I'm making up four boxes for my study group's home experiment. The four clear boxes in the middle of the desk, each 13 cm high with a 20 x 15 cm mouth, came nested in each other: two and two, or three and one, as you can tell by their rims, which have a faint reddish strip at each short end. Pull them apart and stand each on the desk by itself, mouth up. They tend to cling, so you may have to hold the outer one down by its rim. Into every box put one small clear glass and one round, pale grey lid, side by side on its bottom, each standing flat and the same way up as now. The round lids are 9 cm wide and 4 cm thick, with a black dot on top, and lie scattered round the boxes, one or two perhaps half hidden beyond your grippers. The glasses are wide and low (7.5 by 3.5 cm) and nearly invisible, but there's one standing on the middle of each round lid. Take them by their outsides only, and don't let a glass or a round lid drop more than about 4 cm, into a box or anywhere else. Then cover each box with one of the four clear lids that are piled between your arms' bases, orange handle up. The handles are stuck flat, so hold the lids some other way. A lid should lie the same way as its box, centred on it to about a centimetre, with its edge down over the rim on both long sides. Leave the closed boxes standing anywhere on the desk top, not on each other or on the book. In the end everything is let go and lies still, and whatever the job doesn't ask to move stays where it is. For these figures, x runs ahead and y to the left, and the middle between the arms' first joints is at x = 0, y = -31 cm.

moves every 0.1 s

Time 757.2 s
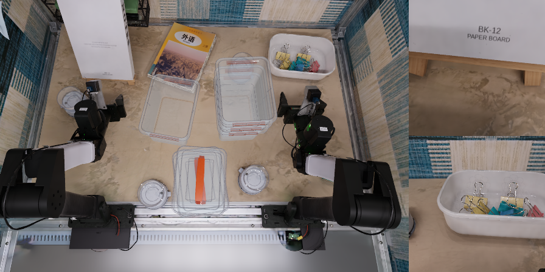C573 R580689345499525597600499502088 L422705343492548587599498511089

R499498499497500500460 L505494495498501499460
R499496498494499501460 L510488489495502499460
R499489497492499501474 L515477483494503498460
R498482498492499501494 L520469481493503498460
R497485498491499501500 L517475483492502498460
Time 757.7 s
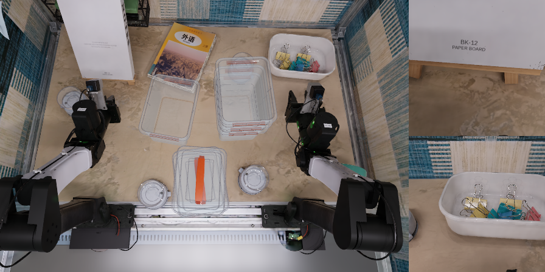C573 R580683344499528596600499502044 L427696339496548587600497506011

R497490497489498501500 L519478482491502498479
R496494496487498502500 L518481479489501498500
R496491495487498502500 L521479477489501499500
R495481494486497502500 L531472474490502499500
R494475492485497502500 L540470470490502499500
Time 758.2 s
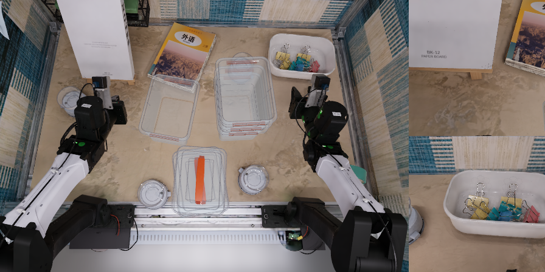C573 R580676344497539592600500503044 L439684332504554584600494499000

R492474491484497502500 L541479470490501500500
R491480489483497502500 L534487472491498501500
R489488488482497502500 L526494475491496502500
R489497488485498502500 L513496482493494502500
R486493488486498502500 L515493485495495502500
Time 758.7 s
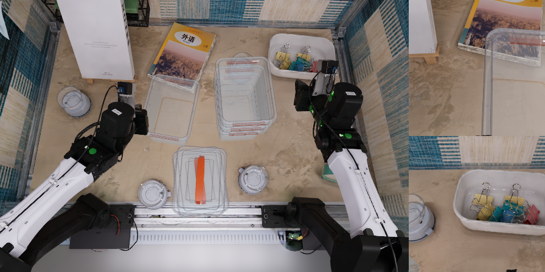C573 R577666343494551586600503505044 L456678322510560579599494492000

R484488488486499502500 L519493485496495502500
R482477489486499502500 L528492483495497503500
R487481491489501501500 L521492487496497502500
R483489489486501500500 L518492488497496502500
R478496487483502500500 L520494487497496502500
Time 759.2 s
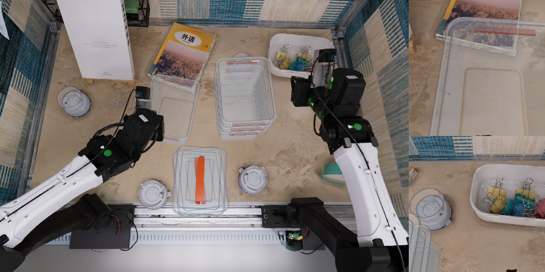C573 R570657341490560579600505508044 L469676316512564576599494490000

R472492487481501500500 L528494484497498503500
R480492489486502500500 L521494488497498503500
R480495488486503499500 L519493488498496503500
R476500487484503498500 L521493487498496503500
R468497488483502498500 L529492485497498503500
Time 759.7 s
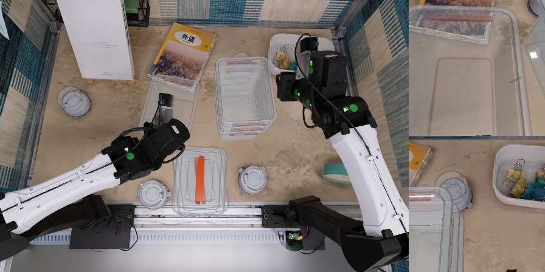C573 R557653340488572568599507510044 L483675309514567573599495486000

R477497490487502499500 L520494488498498503500
R488505490490503498500 L518494489498497504500
R494513490491503498500 L520494488498497504500
R490516493492502498500 L529493487498499505500
R491512496495501499500 L521494489498499504500
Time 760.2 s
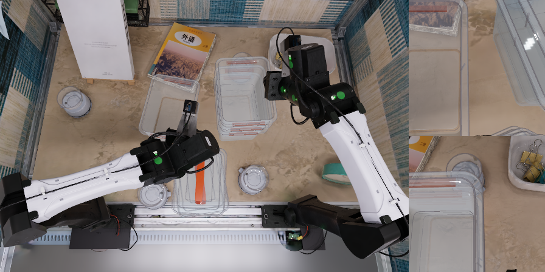C573 R550656338489579560599507509044 L498673303516570569598495482000

R495507497497501499500 L520495491498498505500
R499502497 L522496492498498505500
R500502497 L530495491498499505500
R500502497 L521497492499499505500
R500502497 L520498493499499506500
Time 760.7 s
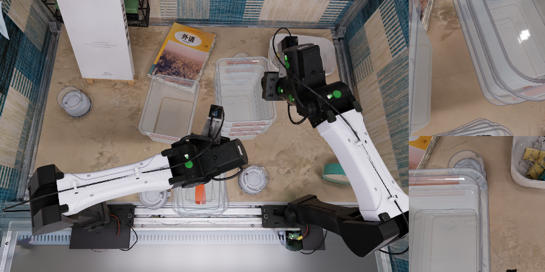C573 R549656338489580559599508509044 L511672299517573566598495480000

R500502497 L519498495499499506500
R500502498 L524497496499499506500
R501501498 L520499495499500506500
L508500497499499506500
L504500498500499506500
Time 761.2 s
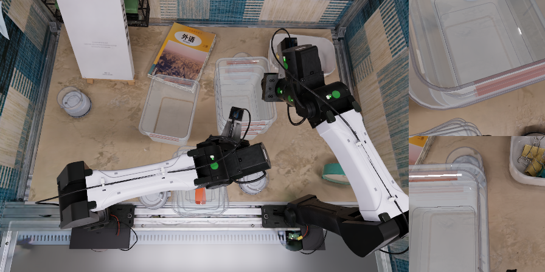C573 R549657337490581558599507508044 L522672297518574565598496478000

L503499499500499505500
L506499499500499505500
L505500499500499505500
L503500499500499505500
L502501498500500505500
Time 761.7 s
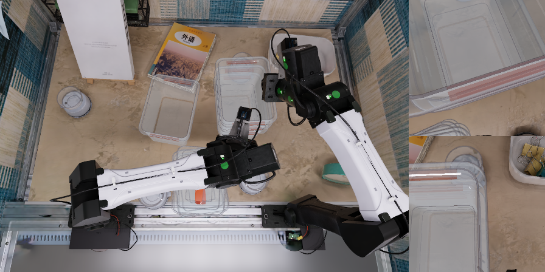C573 R549657337490581558599507508044 L527672297518575564597496478000

L502501498500500505500
L503500498500500505500
L501501499500499505500
L497501499500499505500
L494502499500499505500
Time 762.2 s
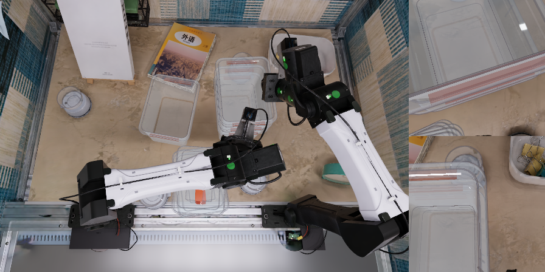C573 R549657337490581558599507508044 L530671296518575564597496477000

L493501499500499504500
L494501499500499504500
L494501499500499504500
L495500500500499504500
L497500500
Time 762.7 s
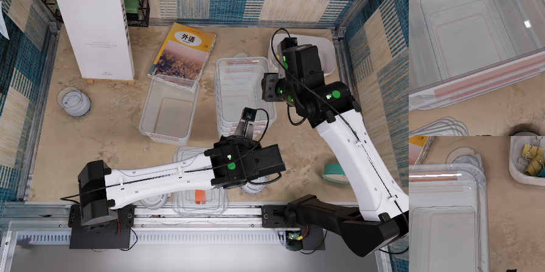C573 R549657337490581558599507508044 L529672296516576563598498478000

L498500501
L498501501
hold
hold
hold
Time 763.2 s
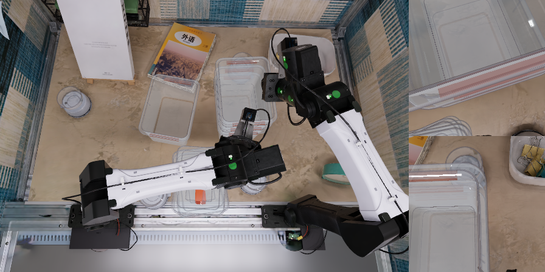C573 R549657337490581558599507508044 L528672296514576564598500478000

hold
hold
R499509502 L500500507
R499517504501500500500 L500501514500501499500
R499518504 L500501513
R500522502 L500502516
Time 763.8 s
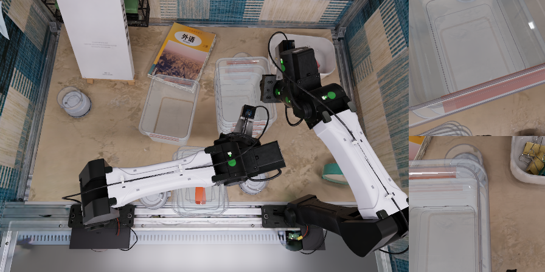C573 R549660338490581558599507508044 L528671298514575565598500479000

R500518502 L499503516
R500518501 L500504515
R501513500 L500505510
R501509500 L501506506
R501507500 L502507504498503500500
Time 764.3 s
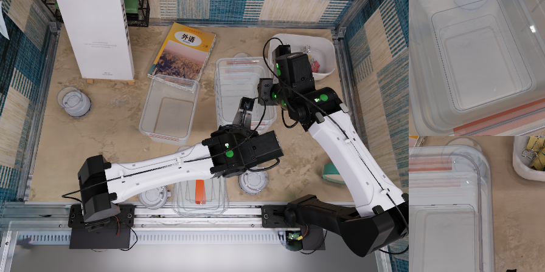C573 R549666338490581558599506508044 L527671303514574566598500479000

R502509499 L501508504498502500500
R502510498 L500509505
R502509498 L499510505497502500500
R502508497 L499510504497502501500
R502505497 L499510503497502501500
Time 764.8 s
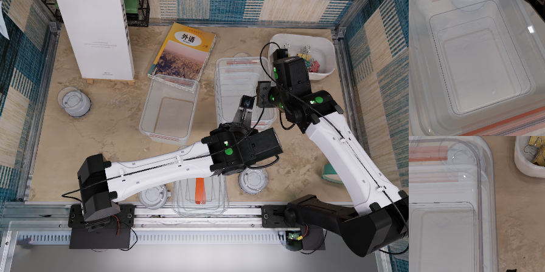C573 R549670338490581557599506508044 L528671304515574566598499479000

R503501498 L499508503
R502499498 L499508503
R502499498 L499508503
R503499497 L499508503
R503500497 L499507502
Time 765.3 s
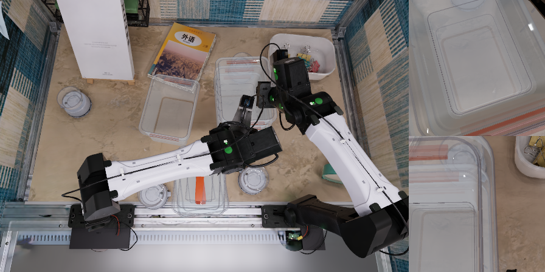C573 R549670338490581558599507508044 L527672305515575564598500478000

R502500497 L499505502
R502500499 L500502501
hold
hold
hold
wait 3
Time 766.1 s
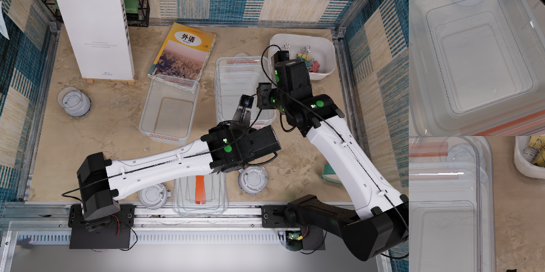C573 R549670338490580559599507508044 L527673305515576564597500477000

R500501500499500500460 L500502500
R500501500499500500460 L500504500
R500501500499500500477 L500506500
L500506500
L500503501
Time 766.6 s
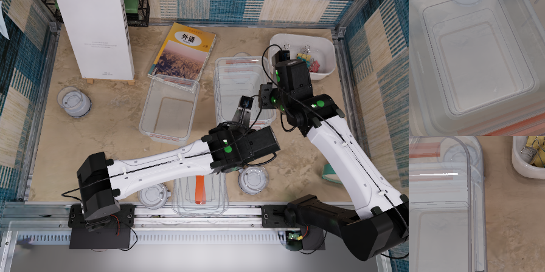C573 R550670338490580559600506507002 L527675305515576563597500477000

hold
R499495499
R499491498
R500488498
R500486499
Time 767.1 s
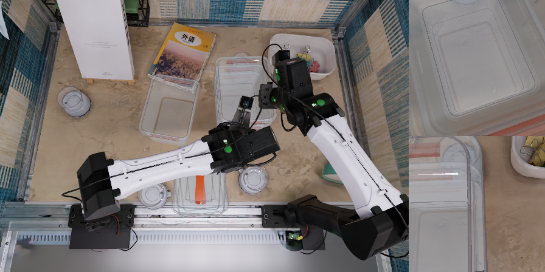C573 R550669338491581558600506507002 L528675305515576563597499477000

R499484499
R498481499
R497479499 L498501500
R497481499 L498500500
R497487500 L498500500
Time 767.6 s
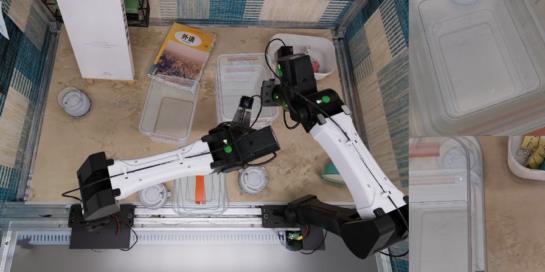C573 R550665338492581558600506506002 L528675305516576563597499477000

R497491500 L498500500
R496493500 L498500500
R496493501 L498500500
R496493501 L498500500
R496493501
R497494500
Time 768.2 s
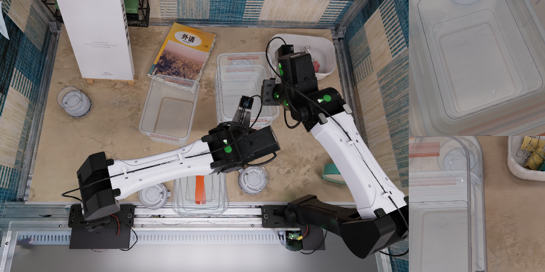C573 R550664338492581558600506506002 L528675305516576564597499477000

R497495500
R497497500
R497498500
R498498500
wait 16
R500490498 L500496489
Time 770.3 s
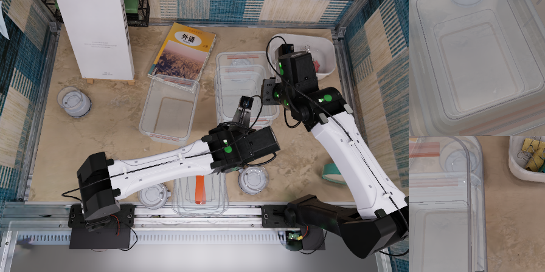C573 R550663338491581558600506507002 L527675305515575564597500478000

R501481497499500500498 L499493479500499500500
R502470495 L501486467
R504466495 L503480457
R505476497498502498498 L503480461498500498500
R506471501 L502482456495501499500
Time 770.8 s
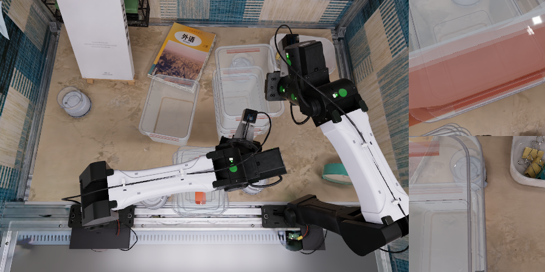C573 R549652336489581558599506510002 L528671295514572568598502478000

R508467501500503500498 L500481457494500499500
R508471501500503500498 L500484463494499499500
R524482499500503498498 L499487480495498498500
R540498497497504496498 L498492496496496497500
R540506497496504495498 L498495502497496498500
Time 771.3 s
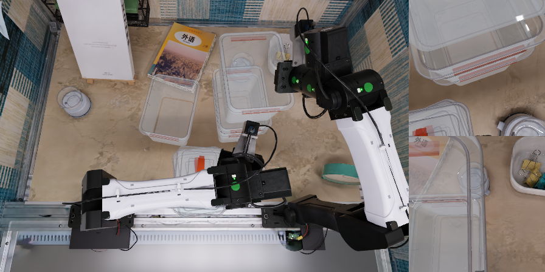C573 R553641336486579559599510510002 L527666287513574566598501480000

R545504495498504495498 L498496515498495496500
R544503493499502496498 L497497526498494495500
R549505492499501497498 L496498535499493495500
R538508494498501497498 L499499525498496495500
R535510493497501497498 L501499523498498496500
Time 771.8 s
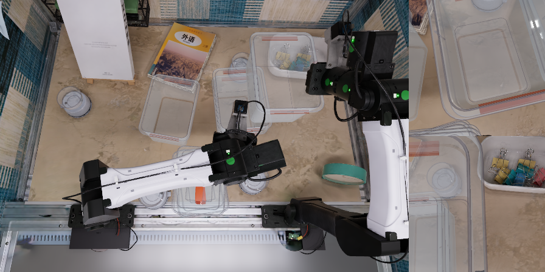C573 R569639334489579560599509506002 L523665300507573568600499491000

R536509493496501498498 L501500525498498496500
R545509492495503499498 L499500532498497496500
R537508493496503498498 L501501525498498496500
R534509494496502498498 L503500526498498495500
R534511495497503499498 L505498527498499494500
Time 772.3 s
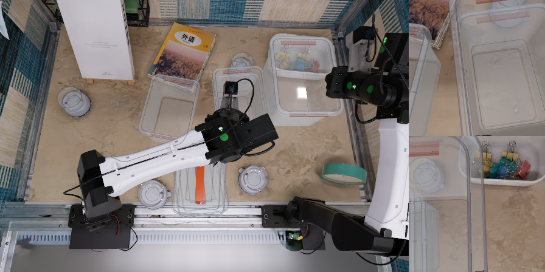C573 R582640332491581559599510503002 L518666312501573569600500499000

R544513496497505499498 L504496533498498494500
R536513497497505499498 L506495526498498494500
R529525499497505499498 L506493526499498493500
R526537501497506499498 L507492526499499493500
R532544502497509499498 L506491531499498493500
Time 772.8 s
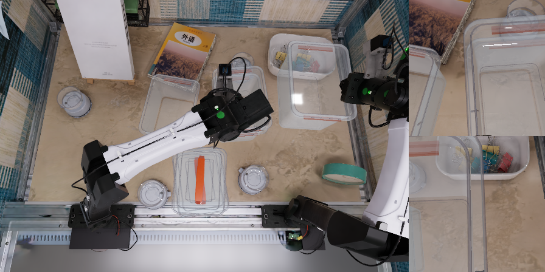C573 R593647330494582557599511495002 L516665324497572569600498506000

R532543503500511497498 L506498528499499493500
R527540506504511496498 L506506520499500494500
R523541506505511495498 L509513510498502495500
R522541507505512495498 L512512504498503495500
R524541508505514495498 L514507501498503495500
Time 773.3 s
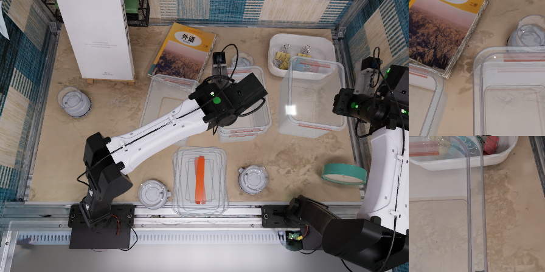C573 R599665330499582557599510487002 L514668332495572570599496511000

R525542508505514495498 L514502499498503495500
R522527506504512495498 L512501499498503495500
R520527506504511495498 L512501498498503496500
R519526506504510495498 L512501498498503496500
R517534503503509496498 L511501499498503496500
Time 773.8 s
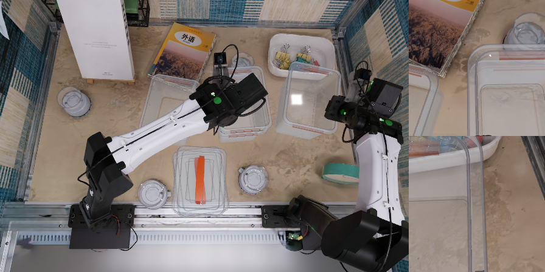C573 R602678331505581559597509479002 L515669332497573569599495510000

R515529500501508497498 L509499499499502497500
R514523501501507497498 L506496500500501497500
R514519502501506497498 L503495500
R513521501500506497498 L501496500
R512523498499505498498 L500498500
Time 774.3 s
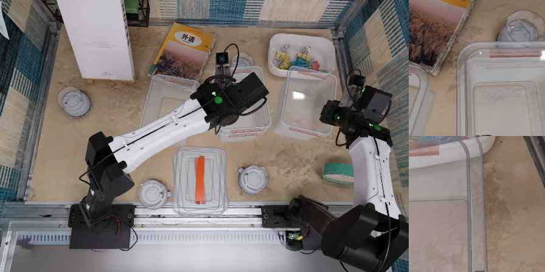C573 R603685331507579560597508478002 L517669332500573568599492509000

R511523497498505498498 L499498500
R511519497498505498498 L499498500
R511518497498505498498 L499498500
R511518497498505498498 L499498500
R511520496497505498498 L499498500
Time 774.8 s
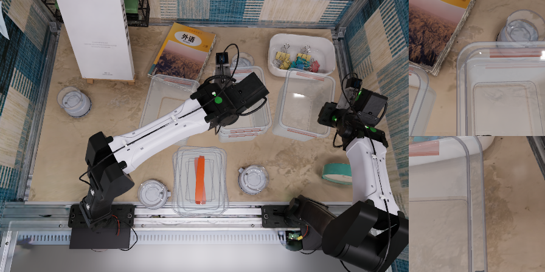C573 R603688332507579561597508478002 L517669332500573568599492509000

R510521495496505499498 L499498500
R510518495497505498498 L499498500
R510515495497505498498 L499498500
R511513495497505498498 L499498500
R511512495497505498498 L499498500
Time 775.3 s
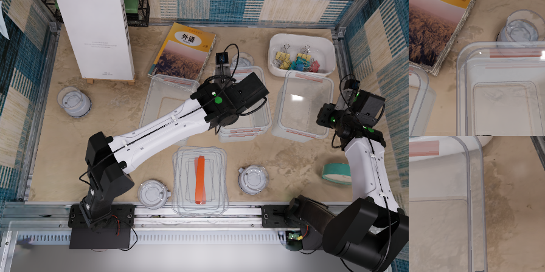C573 R603690331507579560597508478002 L517669332500573568599492509000

R511512495497505498498 L499498500
R511512495497505498498
R509511495497505499498
R506507496498504499498
R504503498
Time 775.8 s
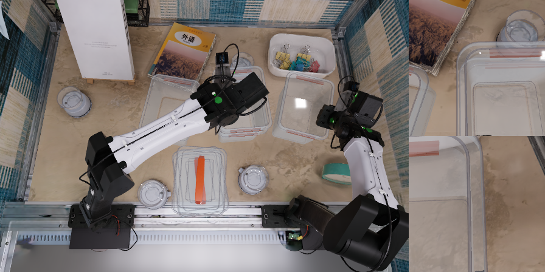C573 R604692331510580559597507475002 L517669332500573568599492509000

R503502499
R502502499
R501502499
R500502499
R500502499
R500502499
R500502499
R500502499
R500502499
R500502499
R500502499
hold
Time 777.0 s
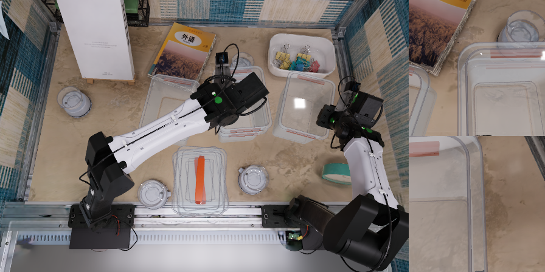C573 R605692331510580559596507474002 L517669332499573568599493509000

R500502499499500500534 L500499500500500500540
R500502499499500500534 L500499500500500500540
R499500499499499501522 L500499500500500500530
R499498500 L500500500500500500505
R498497500
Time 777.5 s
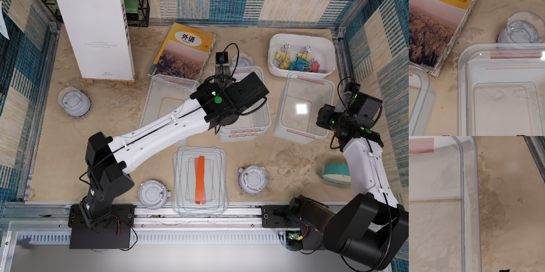C573 R606693330511580558596506473035 L517668332500573568599492509044

R498498500
R498497500
R498497500
R498496500
R499494500
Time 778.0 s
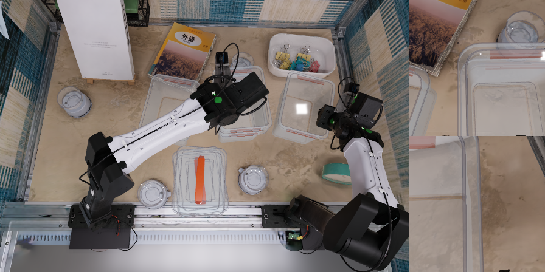C573 R605694330510581558596507474035 L517668332500573568599492509044

R499483500
R499473499500500500500
R497459498
R495452496501499499500
R494464493
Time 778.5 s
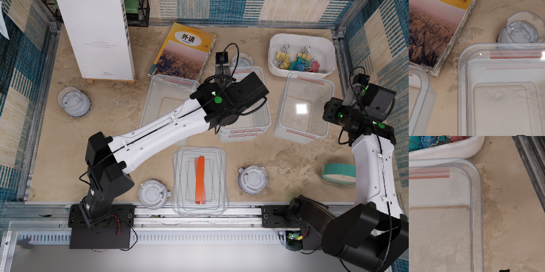C573 R605681331511580559596506474035 L517668332500573568599492509044

R482482484499495500500
R469498476497491500500
R466504475497490500500
R462507473498489499500
R462509473498489499500
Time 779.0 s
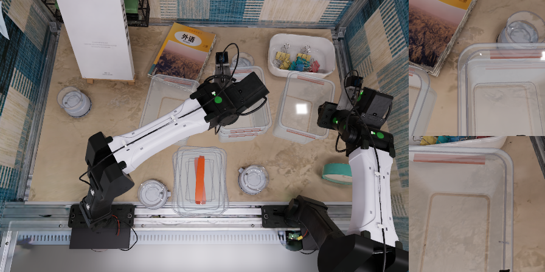C573 R594677325505579561599506485035 L517668332500573568599492509044

R459510471498488499500
R471508477498492499500
R473508477498493498500
R471509476498493498500
R465510472498491498500
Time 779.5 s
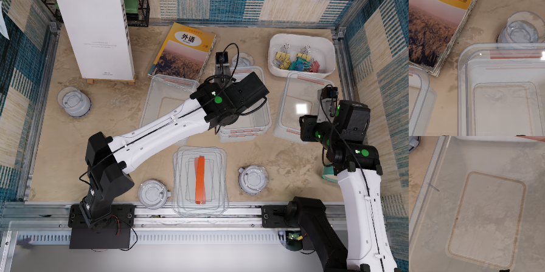C573 R579677317495579561600504502035 L517668332500573568599492509044

R475508477498495498500
R476509479498496498500
R474511479498496498500
R467512475498493499500
R478510480499497499500
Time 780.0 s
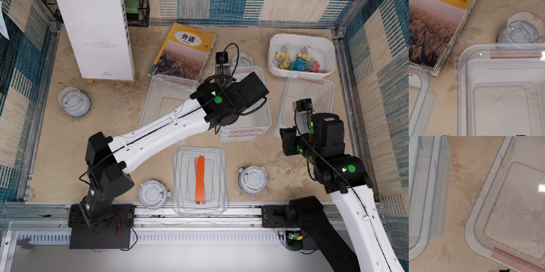C573 R563678309486579560598503519035 L517668332500573568599492509044

R479510484500498499500
R476511486500497498500
R471512485500495498500
R476510488500498499500
R483509493501500499500
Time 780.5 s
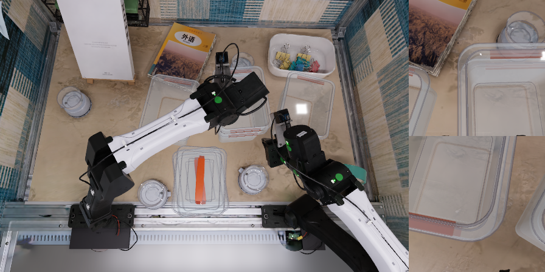C573 R550679303479578558595502532035 L517668332500573568599492509044

R487509497501501499500
R489508499501501499500
R489506501502501499500
R491504501502501500500
R492504502
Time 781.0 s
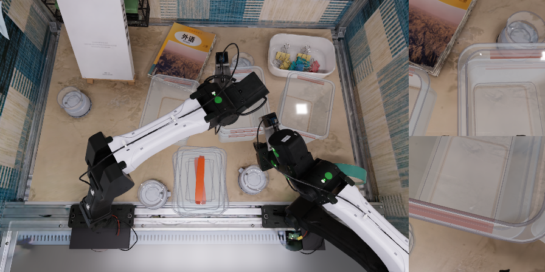C573 R544681301477580556593501536035 L517668332500573568599492509044

R493503502502501500500
R493503502
R493503501502500500500
R494502502503501501500
R497501503503502501500
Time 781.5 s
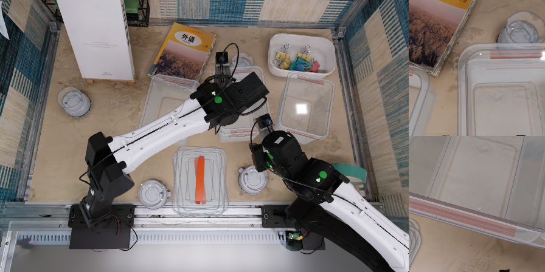C573 R541682301476580555592500539035 L517668332500573568599492509044

R499501503503503501500
R501502503502503500500
R501502502502503500500
R501502502502503500500
R501502502
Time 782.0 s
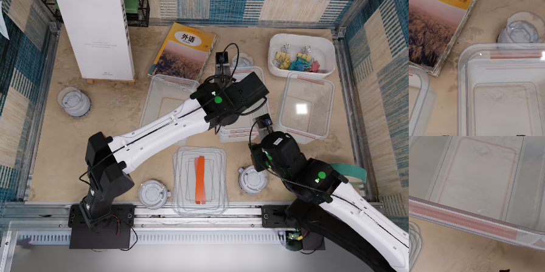C573 R541682301477579557593500538035 L517668332500573568599492509044

R502502502
hold
hold
hold
hold
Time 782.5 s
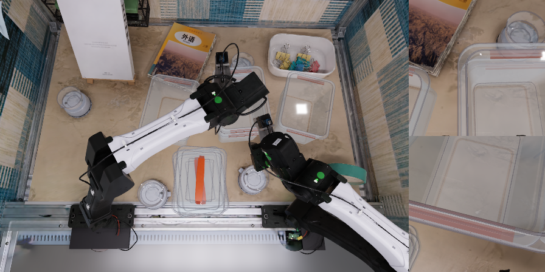C573 R541682301477578558593500537035 L517668332500573568599492509044

hold
R498501509500497500465 L498508496500498500500
R496502518500495500465 L497515492500496499500
R495502516500495501486 L497515492500497500500
R493503515500494501500 L500514494
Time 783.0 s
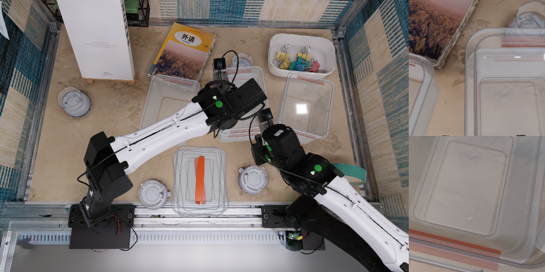C573 R542684306479579557593499536000 L515673331497574567599494511044

R492501512501493501500 L502510498
R493500512501494502500 L502511500
R494500508501495501500 L502506500
R494499504500495501500 L502504500
R495498501500496501500 L501505500
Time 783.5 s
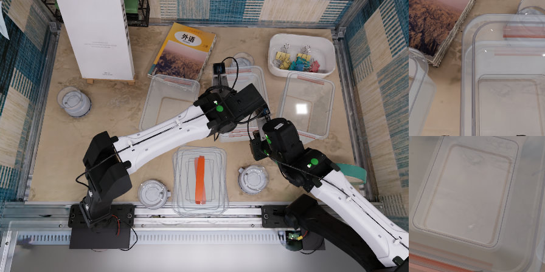C573 R541685309477579557592499538000 L516678331497574568599493512044

R496498501500497501500 L500507499
R496498501501497501500 L500507499
R496498501 L500506499
R496498501 L500505499
R497498501 L500503499
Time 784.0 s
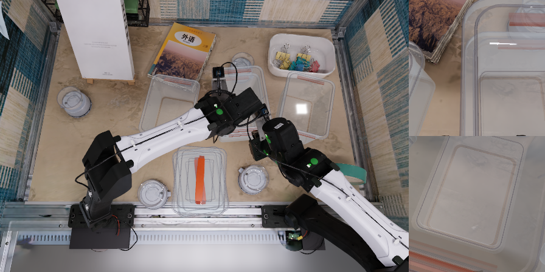C573 R540685309475579556591499541000 L516682330497574568599493512044

R499499501
R499499501 L500497499
L499497499
L499497499
L499498499
